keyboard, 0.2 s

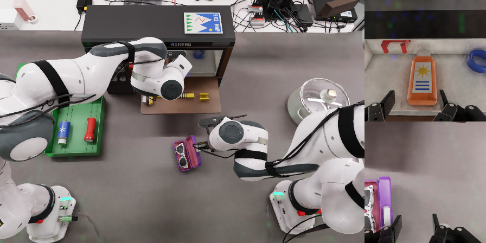R 157 935 277, -2 99 17, 98 -1 18, 52. L -28 823 625, -3 65 76, 100 0 4, 71. Camera 1049, 3 92 39, 100 -3 0

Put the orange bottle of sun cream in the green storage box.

R> f5 x1 L> a1 f3 w2
